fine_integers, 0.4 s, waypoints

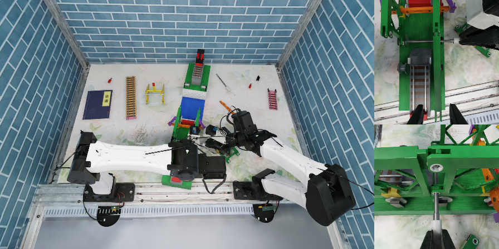R 176 -100 110, 14 76 -63, 98 -19 -1, 11. L 77 -17 209, 49 -9 -86, -19 -98 -1, 30. Camera -171 13 890, 49 -3 -87, -1 -100 2
17622,-10044,11003,-18775,-15381,-8820,1136,7745,-1729,20925,29817,-2919,8044,3049

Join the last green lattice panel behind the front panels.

17499,-10050,11011,-18743,-15299,-8794,3062,7746,-1728,20925,29820,-2935,8045,3010
